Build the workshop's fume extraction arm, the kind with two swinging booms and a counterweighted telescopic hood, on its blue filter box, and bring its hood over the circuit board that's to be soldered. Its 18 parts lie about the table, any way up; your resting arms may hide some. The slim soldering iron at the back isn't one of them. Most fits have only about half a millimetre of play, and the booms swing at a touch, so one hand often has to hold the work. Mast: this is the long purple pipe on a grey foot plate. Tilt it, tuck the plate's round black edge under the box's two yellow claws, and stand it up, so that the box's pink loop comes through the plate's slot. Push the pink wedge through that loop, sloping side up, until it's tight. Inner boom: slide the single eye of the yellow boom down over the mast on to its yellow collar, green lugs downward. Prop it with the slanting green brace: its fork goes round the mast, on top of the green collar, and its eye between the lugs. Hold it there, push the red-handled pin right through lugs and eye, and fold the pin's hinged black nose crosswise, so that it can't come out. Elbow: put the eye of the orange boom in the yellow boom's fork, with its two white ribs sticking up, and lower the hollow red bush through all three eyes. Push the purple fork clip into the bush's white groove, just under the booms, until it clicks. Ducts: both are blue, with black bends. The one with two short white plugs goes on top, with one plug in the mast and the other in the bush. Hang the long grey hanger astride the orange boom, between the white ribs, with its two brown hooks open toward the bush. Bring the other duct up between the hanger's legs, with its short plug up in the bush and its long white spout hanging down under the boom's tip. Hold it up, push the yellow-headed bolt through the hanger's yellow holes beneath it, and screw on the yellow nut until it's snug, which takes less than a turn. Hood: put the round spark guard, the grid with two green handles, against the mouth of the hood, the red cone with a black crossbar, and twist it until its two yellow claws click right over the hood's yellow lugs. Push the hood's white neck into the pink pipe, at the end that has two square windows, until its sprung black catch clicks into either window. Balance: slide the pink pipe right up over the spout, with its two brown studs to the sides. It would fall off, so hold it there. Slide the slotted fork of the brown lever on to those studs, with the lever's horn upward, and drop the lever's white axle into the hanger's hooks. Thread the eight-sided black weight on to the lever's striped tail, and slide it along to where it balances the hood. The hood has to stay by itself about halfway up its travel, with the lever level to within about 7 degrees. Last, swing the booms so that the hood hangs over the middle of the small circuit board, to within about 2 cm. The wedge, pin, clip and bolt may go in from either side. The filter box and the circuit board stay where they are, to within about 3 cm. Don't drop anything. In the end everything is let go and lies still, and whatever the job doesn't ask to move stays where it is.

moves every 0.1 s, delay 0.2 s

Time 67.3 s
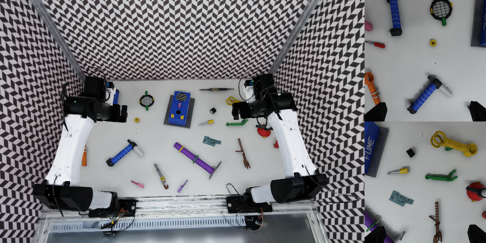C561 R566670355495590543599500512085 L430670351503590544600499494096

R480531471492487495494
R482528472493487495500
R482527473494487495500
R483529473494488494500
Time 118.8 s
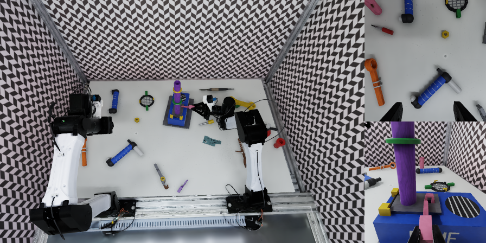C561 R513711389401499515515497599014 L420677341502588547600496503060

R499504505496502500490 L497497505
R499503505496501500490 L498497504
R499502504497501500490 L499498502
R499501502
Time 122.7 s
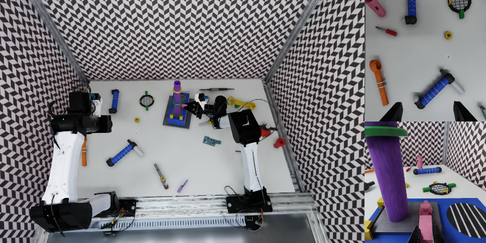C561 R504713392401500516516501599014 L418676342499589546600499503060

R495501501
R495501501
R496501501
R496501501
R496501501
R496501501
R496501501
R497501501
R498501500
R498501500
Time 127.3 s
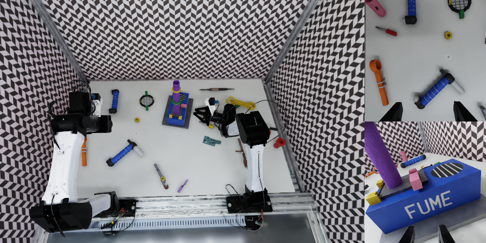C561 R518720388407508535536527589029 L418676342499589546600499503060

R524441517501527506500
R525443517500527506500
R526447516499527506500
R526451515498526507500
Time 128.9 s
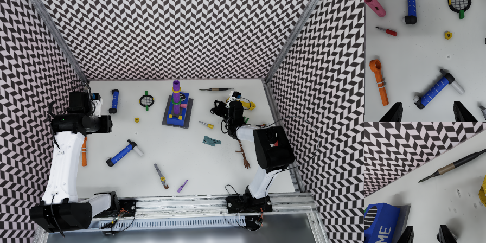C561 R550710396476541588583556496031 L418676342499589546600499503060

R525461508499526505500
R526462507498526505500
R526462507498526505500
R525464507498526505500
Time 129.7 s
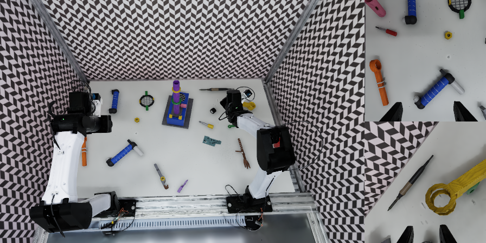C561 R565708399514561578565554446031 L418676342499589546600499503060

R529488505494527503500
R531487504494528503500
R531487505494528503500
R530489504493528503500
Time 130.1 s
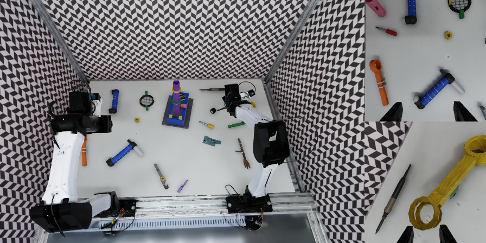C561 R571712401529571564548547426031 L418676342499589546600499503060

R530492502493527502500
R529494499492526502500
R522491496495519500500
R519489495496517500500
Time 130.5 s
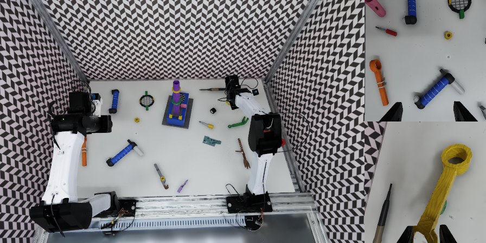C561 R579715404540579546526538411031 L418676342499589546600499503060

R516487495498515499500
R515484501499514499500
R514484501500511498500
R513484499500510498500
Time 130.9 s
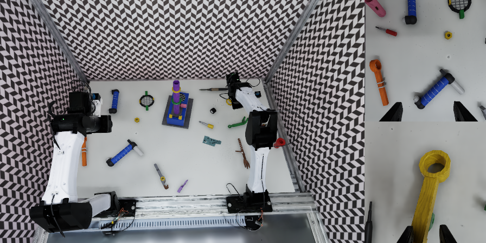C561 R584720403544584531510529405031 L418676342499589546600499503060

R512486498500508498500
R511487499500508498500
R511488499500507498500
R510489499500507499500
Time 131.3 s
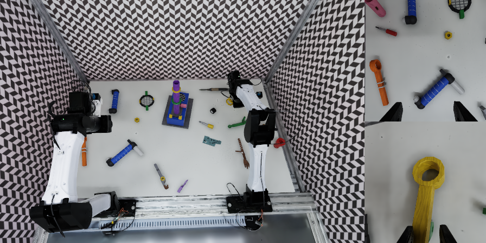C561 R586721403546586524501526403031 L418676342499589546600499503060

R508488499500505498500
R505487500501503498500
R503487500502502498500
R503487501502501498500
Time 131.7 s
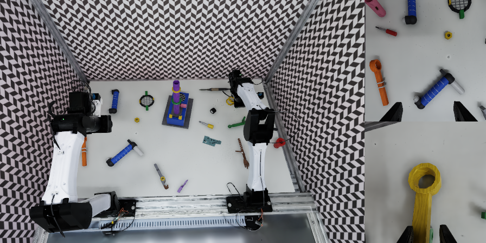C561 R589721403547586519496524403031 L418676342499589546600499503060

R503486501
R502487501
R502487504503500498500
R502488505504500498500
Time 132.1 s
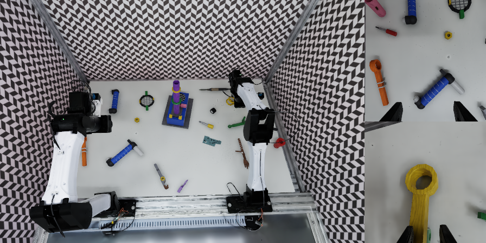C561 R589721402547586518495522403031 L418676342499589546600499503060

R502488506504500499500
R501491504504500499500
R501491504503500500500
R501492503
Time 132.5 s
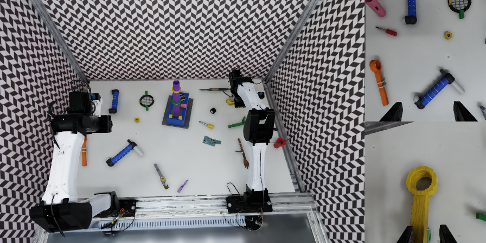C561 R589720402548586518495523403031 L418676342499589546600499503060

R500493502
R500494501
R500495500
R500495500
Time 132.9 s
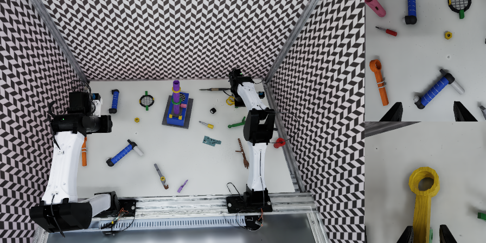C561 R589720402548586518495524403031 L418676342499589546600499503060

R500496500
R500497500
hold
hold
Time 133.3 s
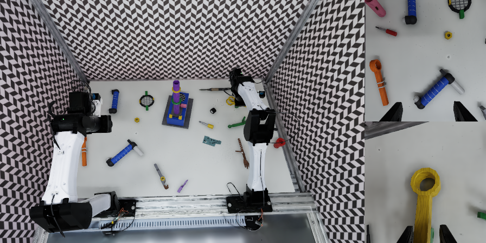C561 R589718402548585519495525403031 L418676342499589546600499503060

R499502500
R499502500
R499502500
hold
R499502500
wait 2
R502505501
R504509501500500500500
R506512502
R507515502501501500500
R507517502
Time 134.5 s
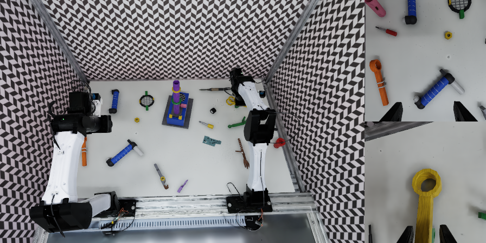C561 R590718403548585520495525403031 L418676342499589546600499503060

R507518503
R507518503
R507520503
R504520500
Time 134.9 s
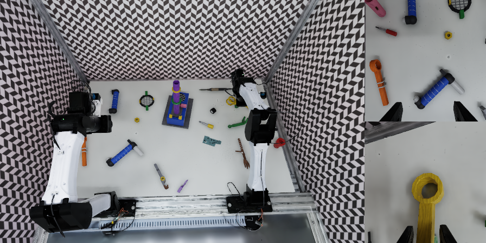C561 R592720404548585521493528404031 L418676342499589546600499503060

R503521500497498500500
R503524499496498500500
R503525499496498500500
R505526499496499501500
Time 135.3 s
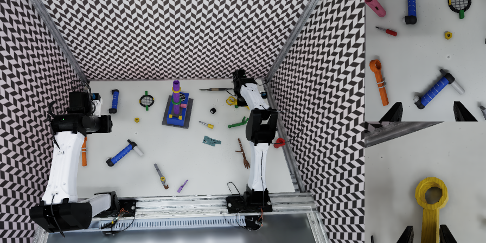C561 R594721405549584523493530405031 L418676342499589546600499503060

R505528499496499501500
R504529499495499501500
R501529498495498501500
R499529497494498501500
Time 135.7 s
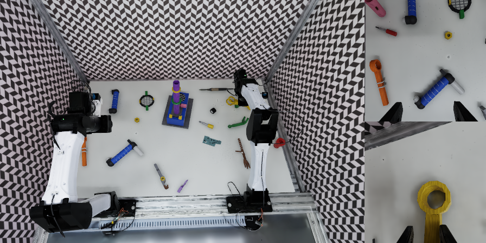C561 R595721406549584524493531405031 L418676342499589546600499503060

R498528497495498501500
R498528497495498501500
R498528497495498501500
R498528497495498501500
R498527497495499501500
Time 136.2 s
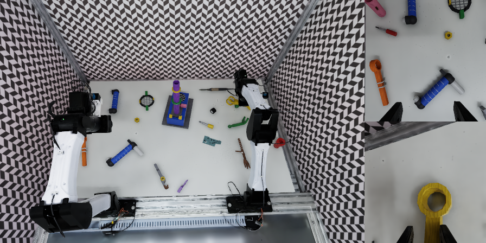C561 R596722406549584523493531405032 L418676342499589546600499503060

R498522498496499501500
R499512498497499501500
R499503499
R499498500
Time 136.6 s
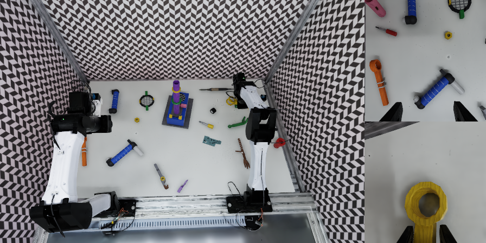C561 R596728405549585520494527404032 L418676342499589546600499503060

R500497500
R500497500
R500497500
R500497500
R500497500
R500497500
R500497500
R500497500
R500498501500500500469
R500497501501500500469
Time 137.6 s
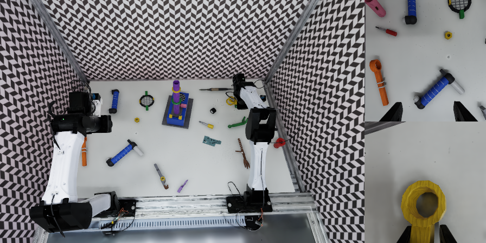C561 R595729405548585520494526404032 L418676342499589546600499503060

R500498501501500500483
R500498502501500500483
R500498502501500500483
R500498501
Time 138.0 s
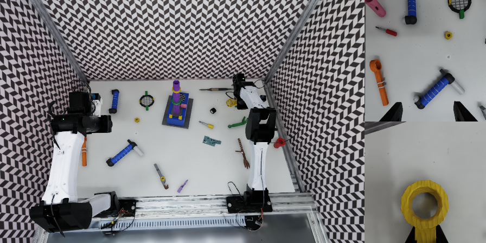C561 R595729405548586520494525403018 L418676342499589546600499503060

R500498501
R500498501
R500498501
R500498501
R500498501
R500498501
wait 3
R500492500
R500485500
R491472499500496500490
R482460499500491499490
R469449497500483498490
R457441497501477498490
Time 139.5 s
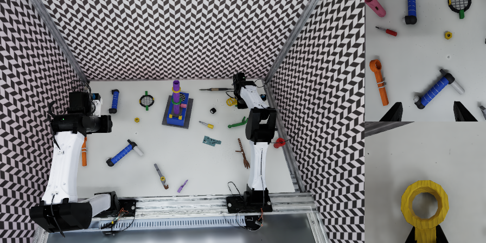C561 R595727405548586520495526403018 L418676342499589546600499503060

R450442496500473497490
R450449493498471496490
R455457492497471495490
R458462490496472494490
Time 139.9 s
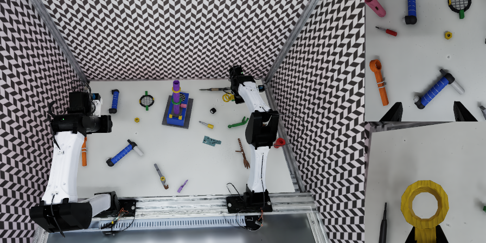C561 R583708405543583534516530406018 L418676342499589546600499503060

R458461490497472494490
R456459491499471494490
R455456491500471493490
R455455491502471493490
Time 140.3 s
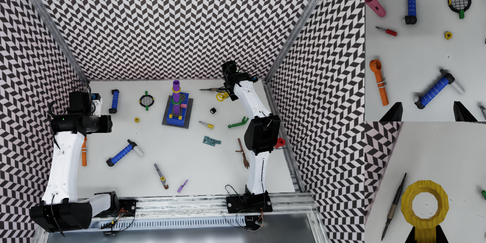C561 R569695403536582545543528414018 L418676342499589546600499503060

R454456490502472492490
R454454491503472493490
R453453490505472493490
R453452489506472493490
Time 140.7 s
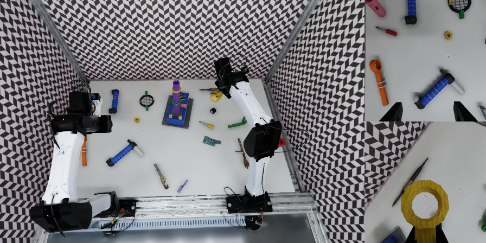C561 R555683400527579556567526431018 L418676342499589546600499503060

R453453487506472493490
R451453488507472493490
R451456487507472493490
R451459485506472493490
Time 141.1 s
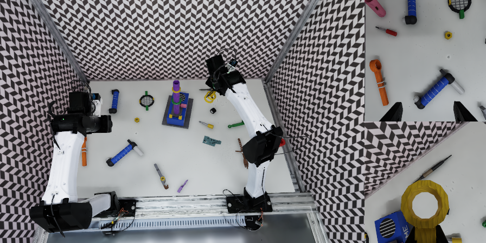C561 R541670396515574565585524453018 L418676342499589546600499503060

R453463484506473493490
R455466484505474494490
R466475487504480495490
R466477486504479495490
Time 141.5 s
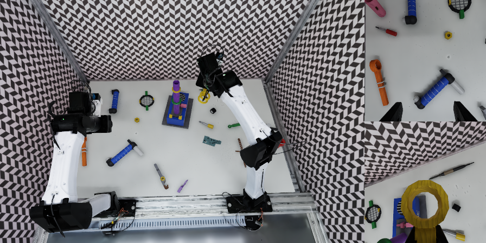C561 R526660391501570571596519479018 L418676342499589546600499503060

R463481486503478494490
R469485488502481495490
R465485488503479495490
R463494490501478493490
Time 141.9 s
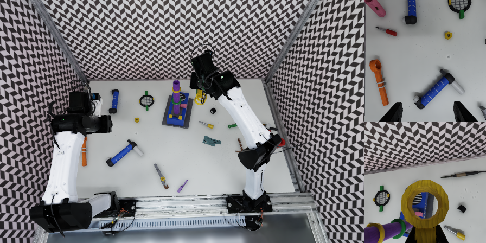C561 R517653386490568573599514500018 L418676342499589546600499503060

R469501492499482494490
R467503492499481494490
R470509492498481493490
R471510494498482493490
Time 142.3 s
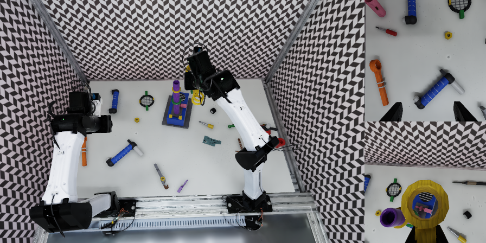C561 R509648382480566572598510518018 L418676342499589546600499503060

R471510494498482493490
R474511494498484494490
R477512494498485494490
R479512495498487495490
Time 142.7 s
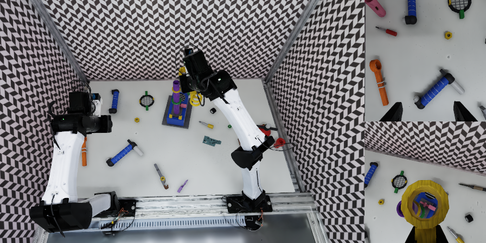C561 R503648379473568568594503533018 L418676342499589546600499503060

R482510498498490497490
R485512500499493498490
R488515501498495499490
R489517501499497500490
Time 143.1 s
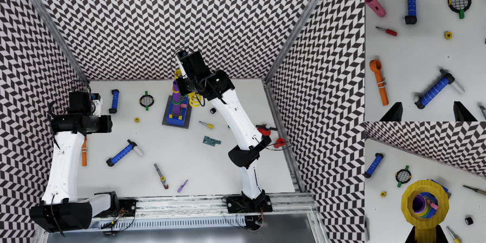C561 R500649378470570565590499543018 L418676342499589546600499503060

R489506501502497503490
R490496500504498504490
R490495500503498503490
R490495501502498503490
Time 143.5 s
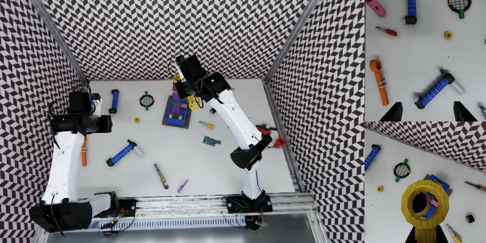C561 R500655378471573562590498544018 L418676342499589546600499503060

R490495501502498503490
R491495501502498503490
R491495501502498503490
R492495502502498503490
R493495502502499503490
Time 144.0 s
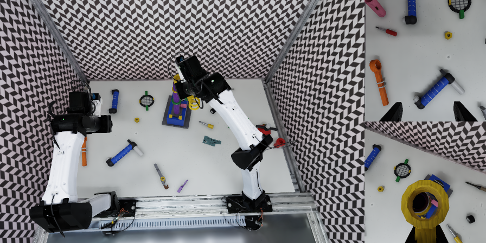C561 R499655377471573562589498545018 L418676342499589546600499503060

R496497502
R498498502
R499499501
hold
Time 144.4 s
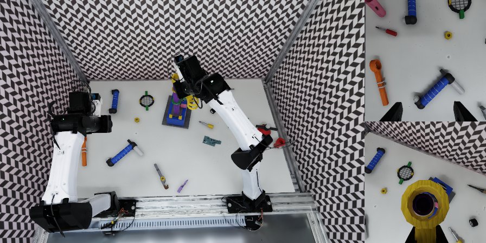C561 R497654378468571563589499546018 L418676342499589546600499503060

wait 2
R500503499
R500504499
R500506499
R501506498
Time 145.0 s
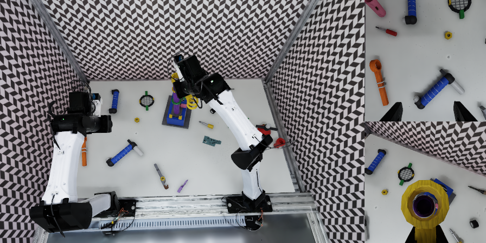C561 R497654378468570563589500546018 L418676342499589546600499503060

R502501498
R502500498
R502499498
R502499498
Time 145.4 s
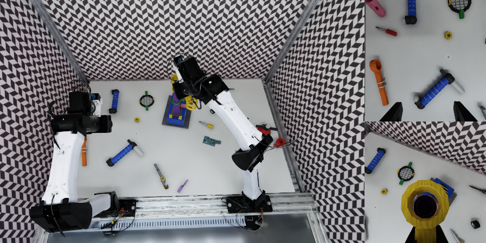C561 R497656378468571563589499546018 L418676342499589546600499503060

R502502498
R502504498
R502507498
R502509499
R501508499
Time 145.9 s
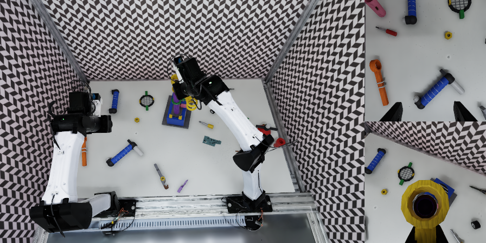C561 R497656378467570563589500546018 L418676342499589546600499503060

R501502500
R501496500
R501496500
R501496500
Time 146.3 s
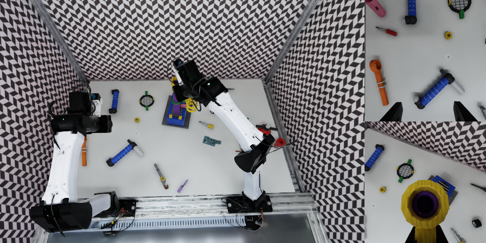C561 R497659377468572562589499546018 L418676342499589546600499503060

R501496500
R501496500
R501496500
R501496500
R501498500
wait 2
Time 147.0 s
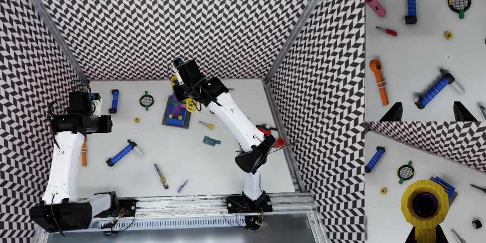C561 R497658377468571563589500546018 L418676342499589546600499503060

R501502500
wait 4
R501506500500499499490
R501512500
R501515501
R500514501501499500490
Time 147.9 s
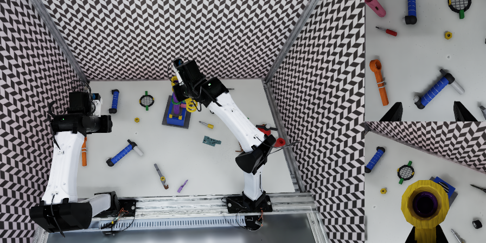C561 R497659377468571563589500546018 L418676342499589546600499503060

R500510501
R500507501
R500506501
R500506501
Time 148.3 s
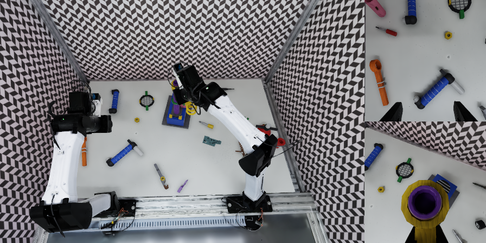C561 R497664377468571563589500546018 L418676342499589546600499503060

R500504501
R500503501
R500505501
R501505500
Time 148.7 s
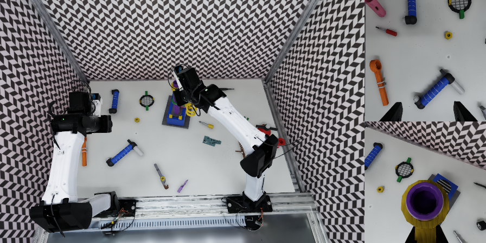C561 R497666377467570563589500546018 L418676342499589546600499503060

R500505500
R500504500
R501505500
R501504501
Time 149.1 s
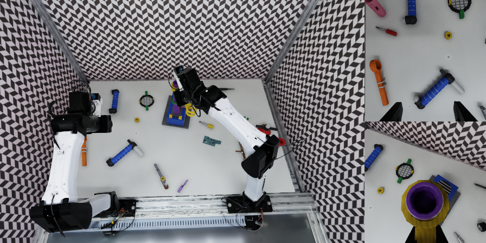C561 R497666377467569564589500546018 L418676342499589546600499503060

R500504500
R500504500
R501504500
R501504500
R500504500
R500504500
R501504500
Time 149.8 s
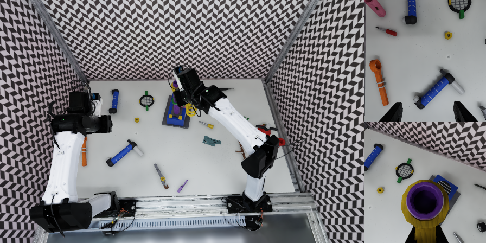C561 R497666377467569564589500546018 L418676342499589546600499503060

R500504500
R500503500
R500502500
R500501500499500500514
R500501500499500500514
R499501499499500500512
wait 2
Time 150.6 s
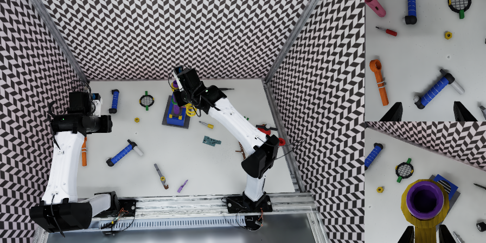C561 R497666377467570564588499547030 L418676342499589546600499503060

hold
hold
R500494499 L496503506498495498476
R501488496 L492506511497490497476
R503480493 L486510519494484496487
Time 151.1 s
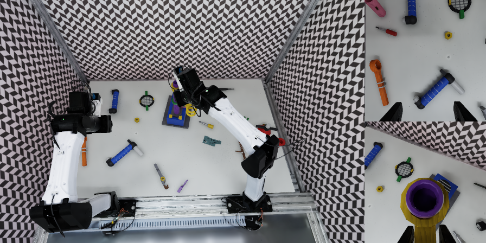C561 R497666377467570564588499547030 L418676342499589546600499503060

R505475490 L481511524494479495500
R511473487499501500500 L477512526493476495500
R516475485498502499500 L476514525493475494500
R527480483496504498500 L478514522494477495500
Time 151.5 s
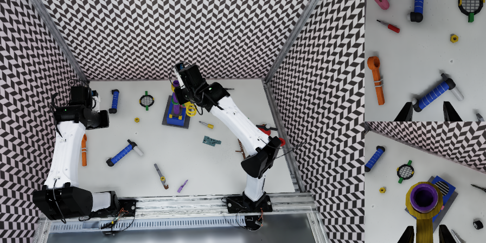C561 R498659376466569564589500547030 L415680348498591540598495517037

R537482481494506498500 L481514518494478495500
R542481480494507499500 L484513515494481496500
R548478478495509500500 L484513515494481496500
R549476475496508501500 L483516514493481496500
